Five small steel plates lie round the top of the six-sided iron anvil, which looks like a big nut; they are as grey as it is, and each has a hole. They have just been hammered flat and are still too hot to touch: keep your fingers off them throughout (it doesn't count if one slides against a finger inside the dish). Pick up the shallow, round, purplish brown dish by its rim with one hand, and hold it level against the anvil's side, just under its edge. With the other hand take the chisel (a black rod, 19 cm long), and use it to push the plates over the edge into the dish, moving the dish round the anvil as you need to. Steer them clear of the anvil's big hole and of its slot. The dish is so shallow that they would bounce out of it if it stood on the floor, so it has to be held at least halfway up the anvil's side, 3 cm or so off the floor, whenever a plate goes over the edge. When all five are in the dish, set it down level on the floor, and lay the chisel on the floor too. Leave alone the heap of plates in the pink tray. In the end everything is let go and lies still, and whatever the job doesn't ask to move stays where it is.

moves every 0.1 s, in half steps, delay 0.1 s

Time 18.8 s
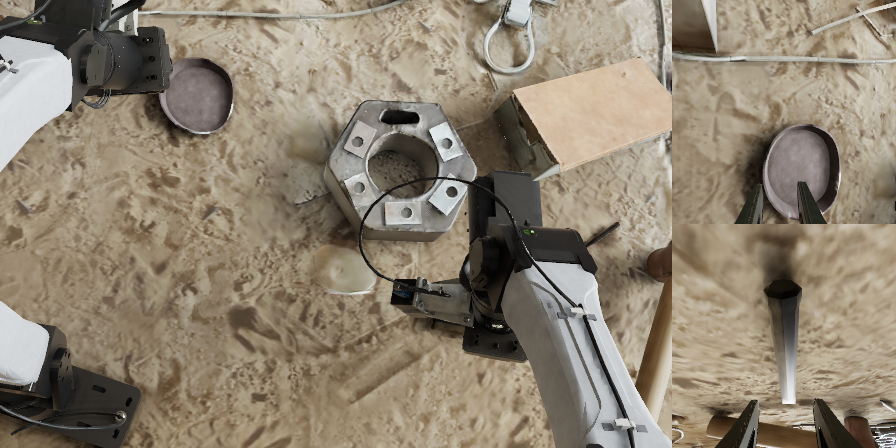C571 R573702282532594493521500598041 L475698358534583544593465494025

L511500501
L511500501
L511500501
L508502500
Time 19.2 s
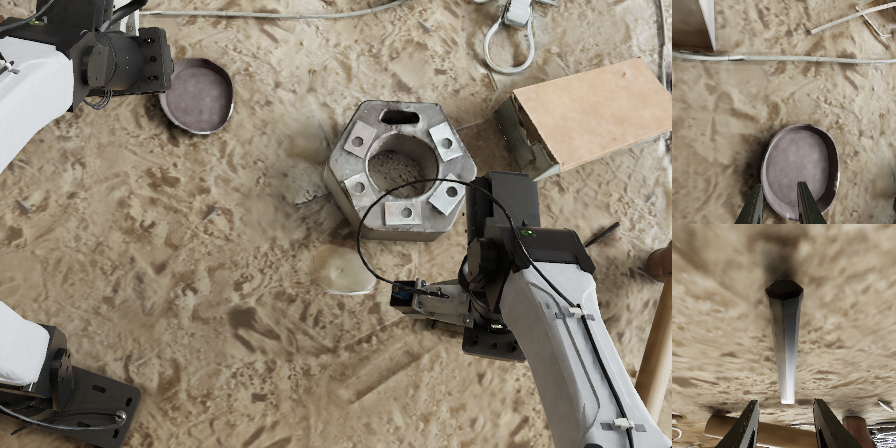C571 R573702282533594493520500598041 L476698358535583544593464494025

L504502501
hold
hold
hold
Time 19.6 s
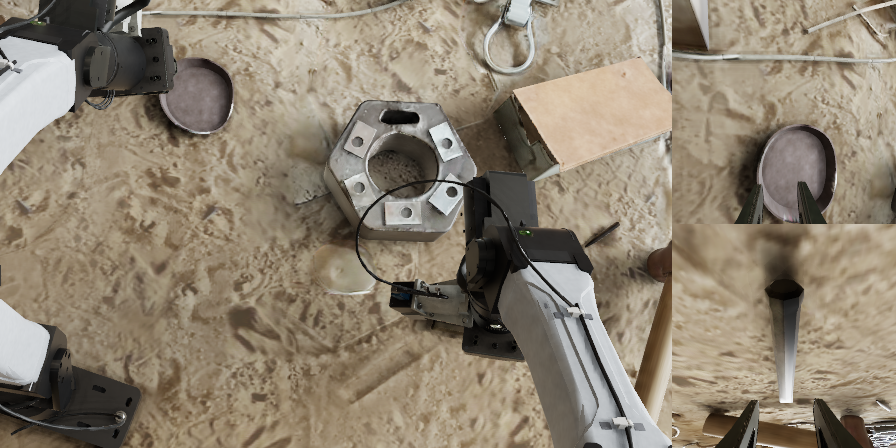C571 R573703283534594494519500598041 L476699358536583543593463494025

hold
R498514501 L495514495499502502500
R496526501501500502500 L491528490
R497522497 L491528490
R497520497 L492530492497502503494
R496520501501502504500 L493526498499502502494
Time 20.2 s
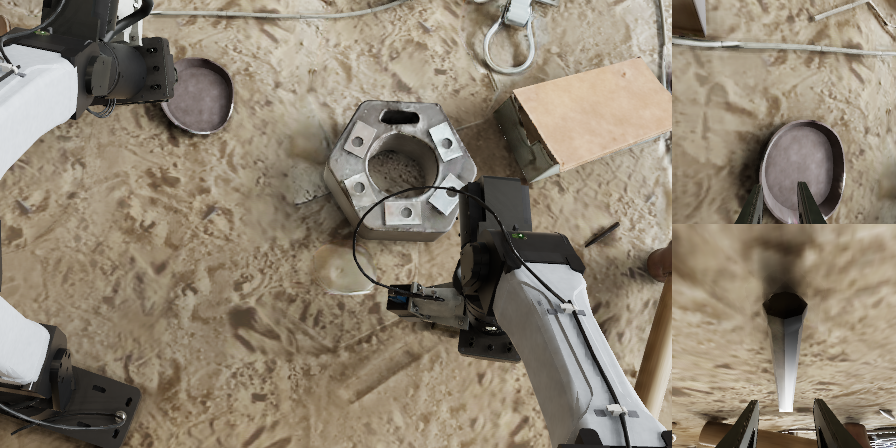C571 R573706283534594494519500598041 L476703357536583542593463494022

R496522499 L493528498
R495516497 L493524498
R495516497500502506491 L494520500501502502493
R496516499502502506491 L494518500501502504493
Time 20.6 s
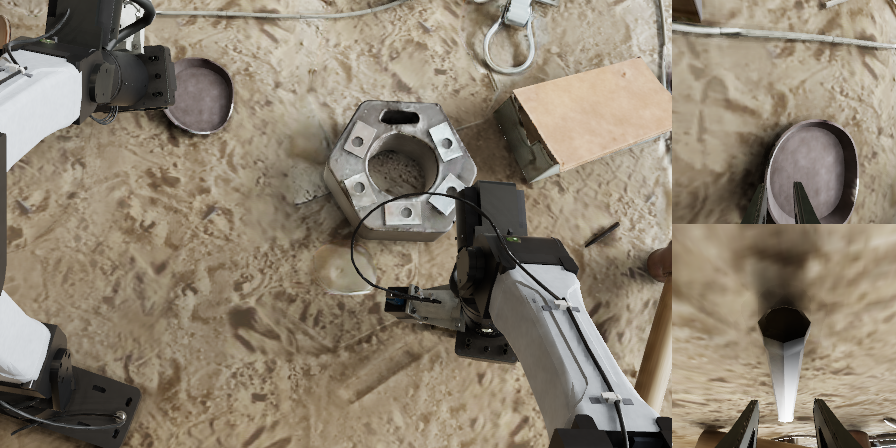C571 R573709283534594494519499598036 L476706357536583542593463494017

R495518497 L493522498
R495518497 L493526496
R496516499 L490526492
R498510499 L487522491497502505500
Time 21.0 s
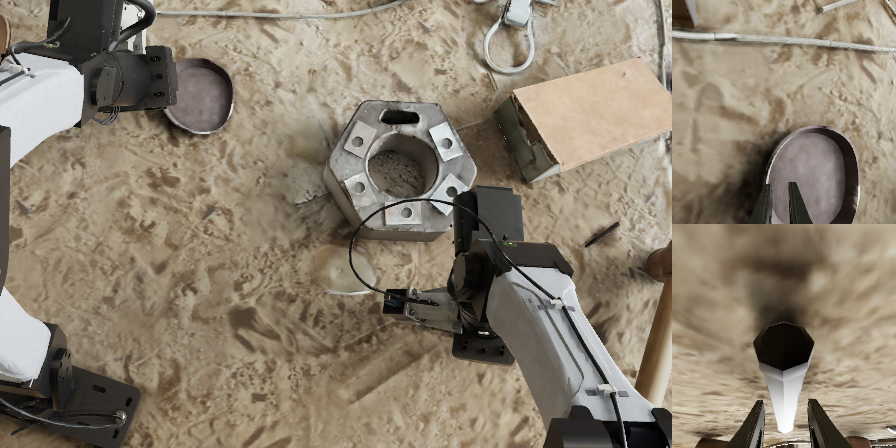C571 R573712283534594494519499598032 L477707358538582543592461493013

R498504499 L487520491495502505500
R496502499 L487520489496500507500
R496502499 L487520491496500507500
L485520491496500507500
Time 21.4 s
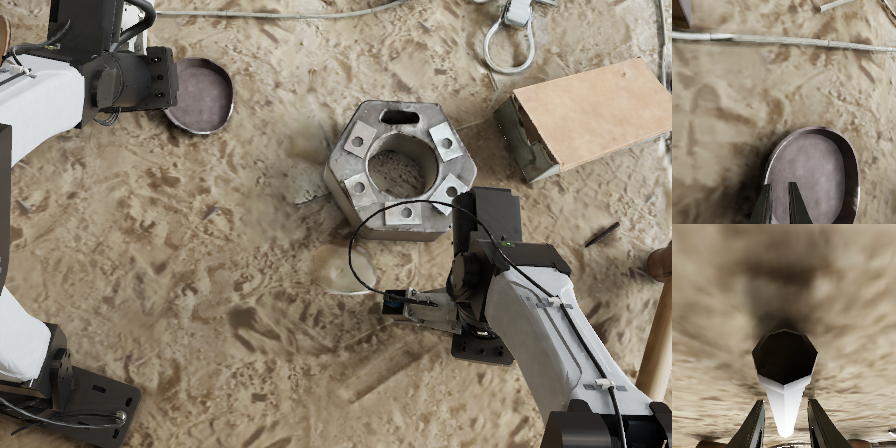C571 R573712283534594494519499598032 L477707358538581544592461492013

R498502499 L487518489495500505500
R496502499 L489518490495500505500
R494502500 L489518490495498505500
R494502500 L489516490495498505500
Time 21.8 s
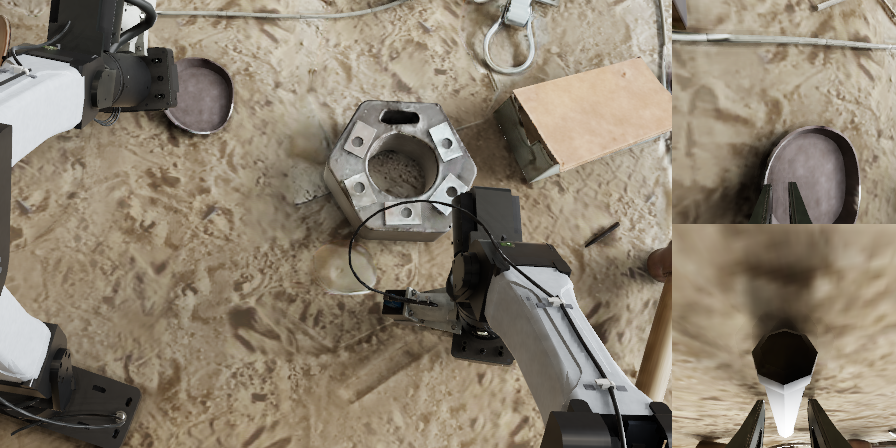C571 R573712283534594494519499598032 L477707358538581543592462490013

R496502499 L489518490495498503500
R496502499 L489516490495496503500
R496502499 L489516490495496503500
R496500499499500502468 L489516490493496504487
R496500499499500504468 L489514490493496504487
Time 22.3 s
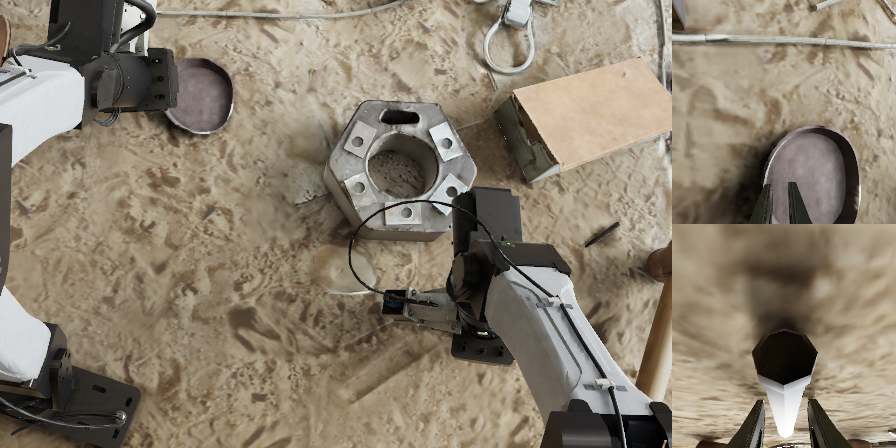C571 R573712282533594494519500598020 L477708357538582543592462490001

R496494501501500502481 L491498496
R496486501501500502481 L491488498
R497454503501500502481 L492470502
R495422505 L492454502
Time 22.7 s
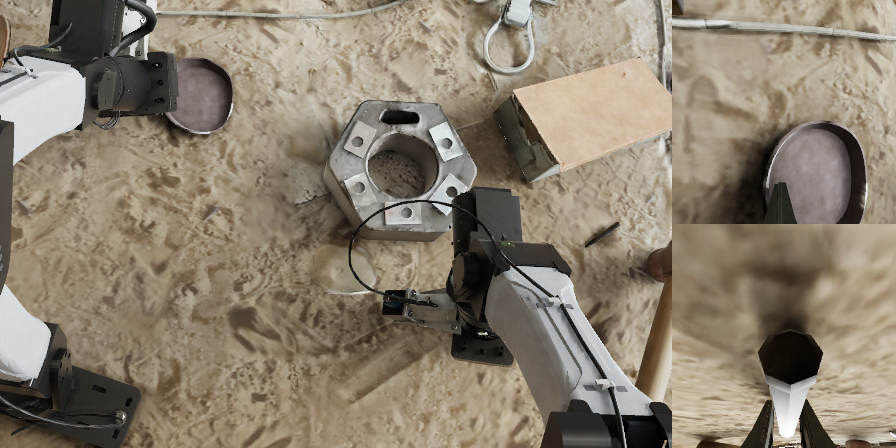C571 R572712281532594491519503598020 L477709356538583540592463491000

R501412518510500499490 L492448508
R512414544521500492490 L494442518511498501500
R517428541520500489490 L496440526515498500500
R520440528513500488490 L498438530516498500500
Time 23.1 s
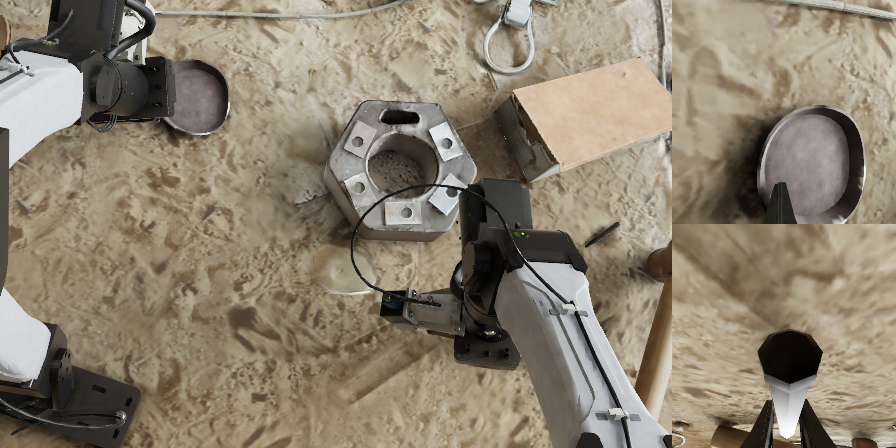C571 R570704280526596488519507598020 L476709353536586535593464494000

R519442526515500486490 L498438532516498498500
R520442528515500486490 L499434533518498497500
R520442530517500485490 L501432535520498497500
R520442530517500485490 L502430537520498497500
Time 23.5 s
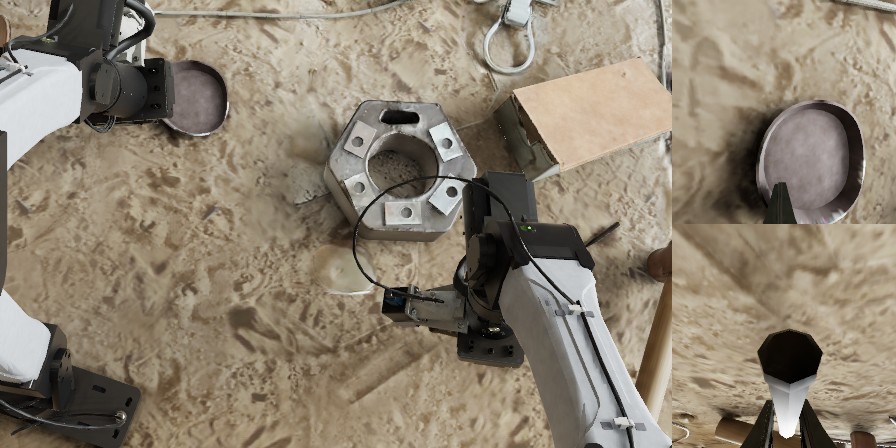C571 R570701280526596488519507598020 L476708352535587534593464495000

R522446527515500486490 L502430539520498497500
R522450527515500486490 L502430539522498496500
R522456527515500486490 L503432541522498496500
R521458525515500486490 L503432541522498496500
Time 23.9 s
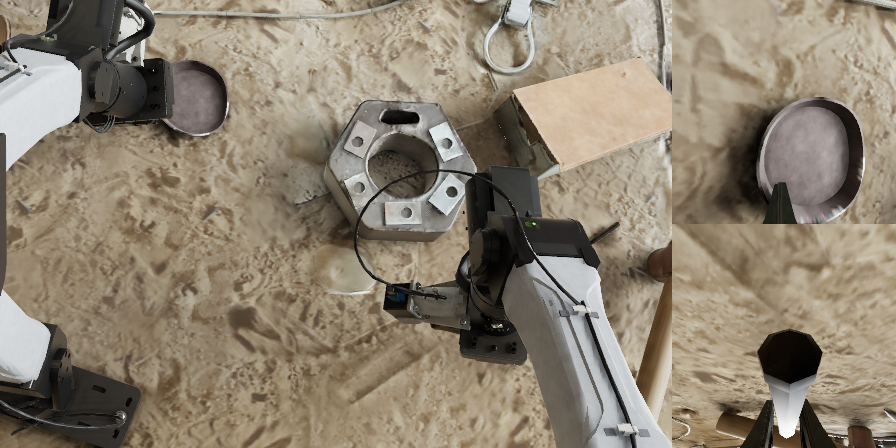C571 R570700280526596488519507598020 L475708352535588533593465495000

R521458523515500486490 L503432541522498496500
R521458523515500486490 L503432541522498496500
R520466522513500486490 L503440536520498497500
R518478512507500488490 L504462522512500497500
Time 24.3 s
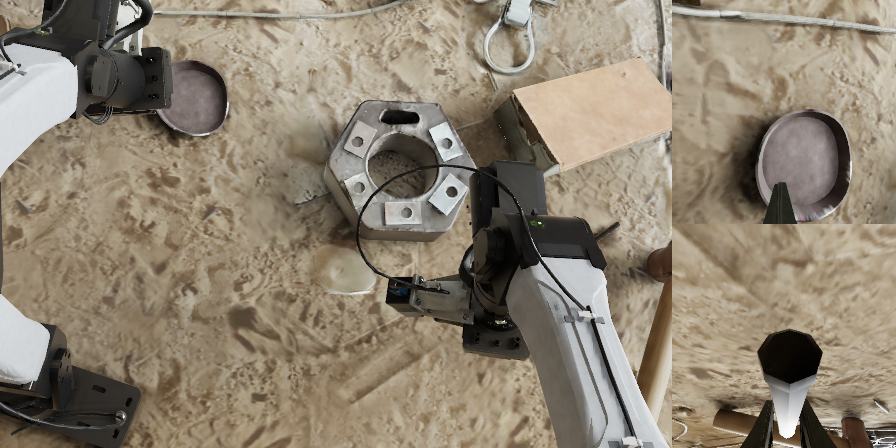C571 R570696283527596494519501598020 L475701355535585540593465493000

R513490503502500491490 L503486510
R508496500500500494490 L503498503
R504496501
hold
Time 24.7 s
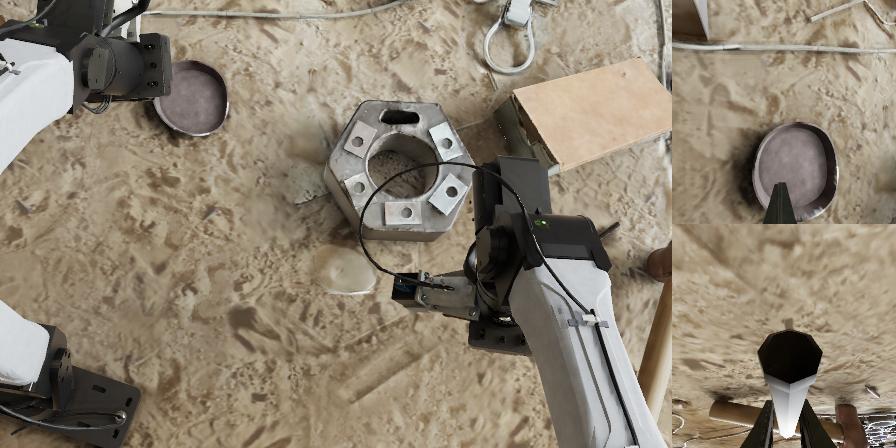C571 R572695283531595494519500598020 L475700357535584541593464492000

hold
hold
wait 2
L491502498500504500520
L484502496500506500520
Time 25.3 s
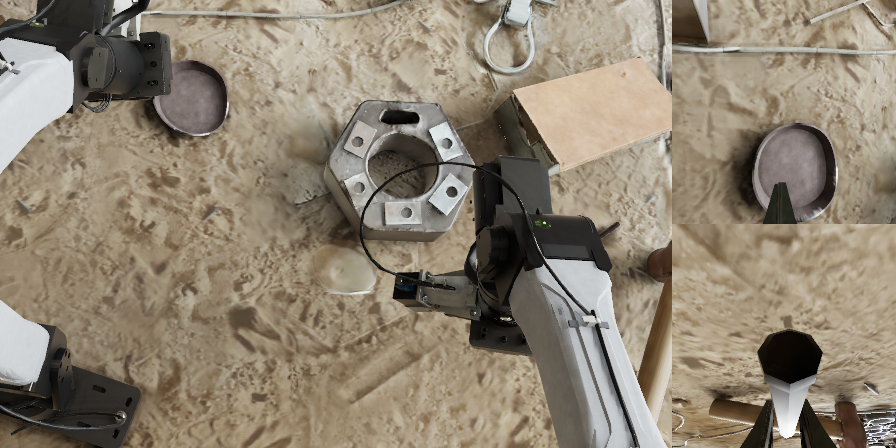C571 R572694283532595494519500598020 L475699357535584542593465492006

L482514494500506500520
L488524493500508500508
L497536490499508498500
L502548485496506499500
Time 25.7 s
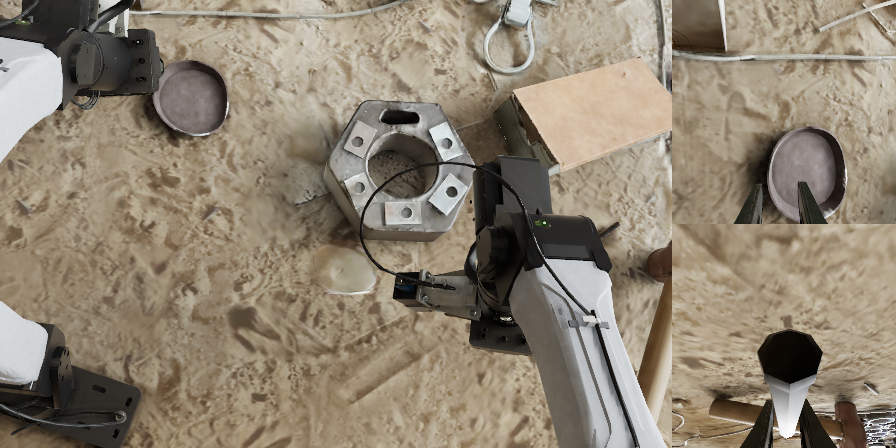C571 R572694283532595494519500598020 L472698360535582545593465491026

L504562474489506499500
L504564470487506499491
L505558472487506499491
L505554472489504499495
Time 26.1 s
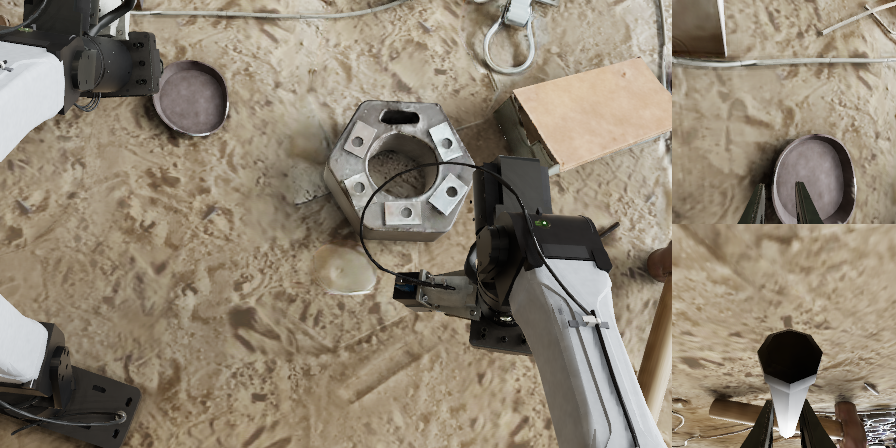C571 R572694283532595494519500598020 L472702360535582545593465490018

L505548472489504499500
L506550469487504499495
L507552471489504499495
L507548471489504499500
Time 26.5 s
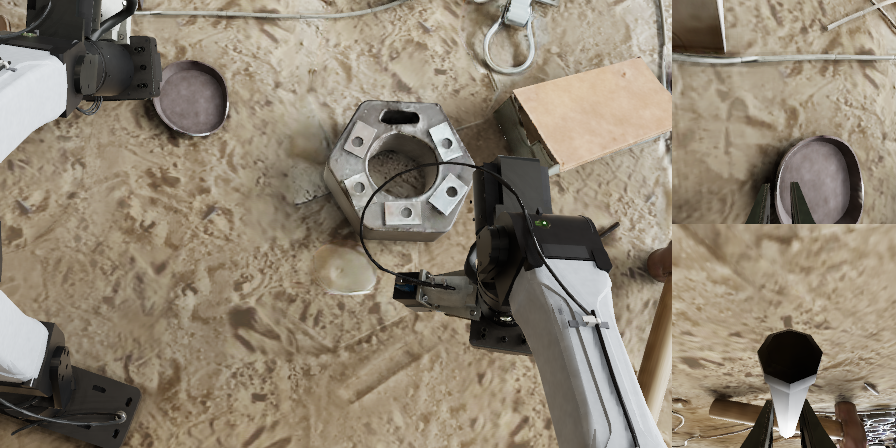C571 R572694283532595494519500598020 L472704360535582546593465490014

L506544467487504499500
L506538469487504499500
L506538469489504499500
L507536471489504499500
L506536469489504499500
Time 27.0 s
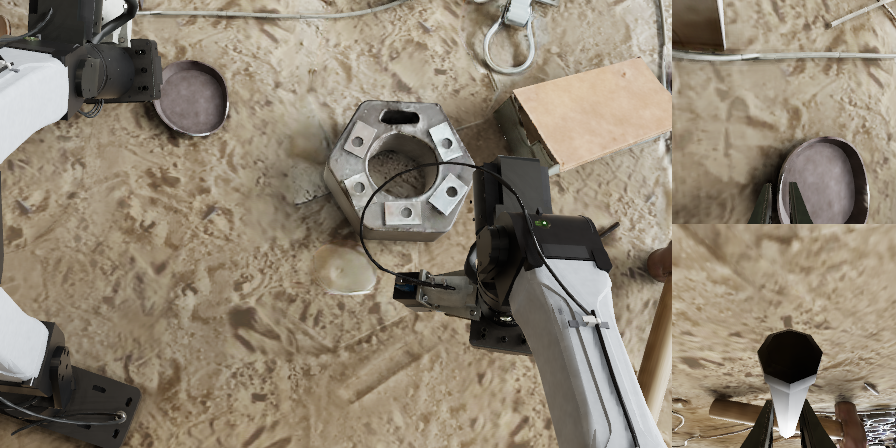C571 R572694283532595494519500598020 L472706359535582545593465490013

L504528476489504499500
L505516486494502500500
L505506495
L503504495
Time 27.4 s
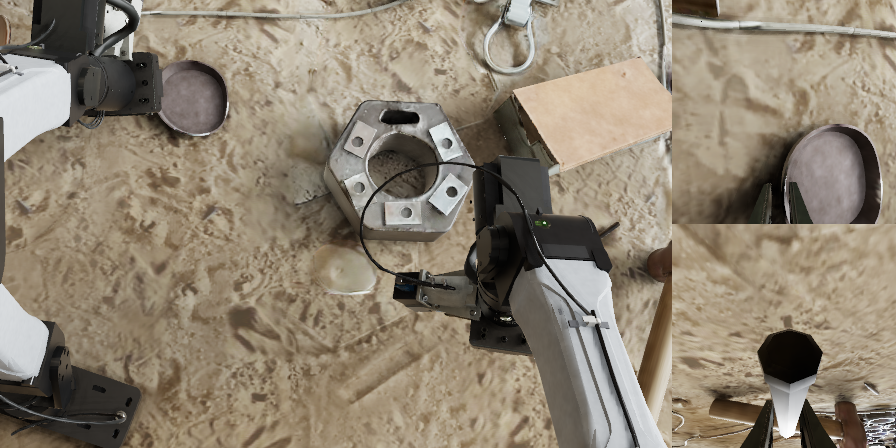C571 R572694283532595494519500598020 L472709357536584542593464491013

L503504495
L501502496
L501502498
hold
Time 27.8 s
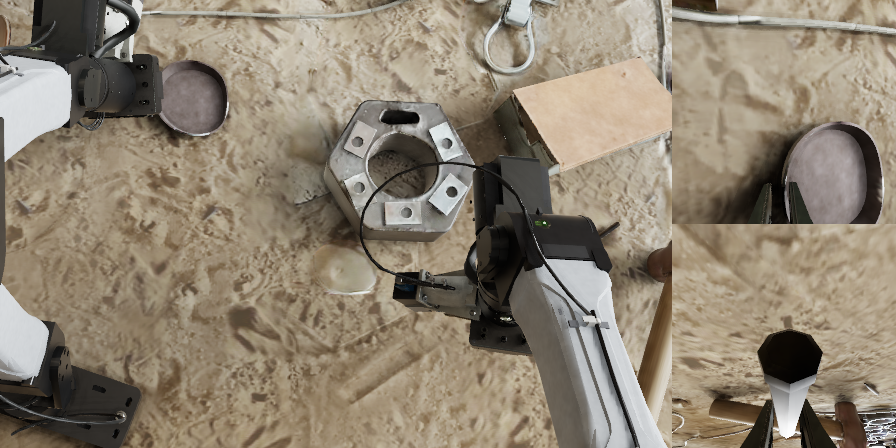C571 R572694283531595494519500598020 L472710356536584541593464491013

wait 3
L500498500500500500486
L500498500500500500486
L498492501
L494488502
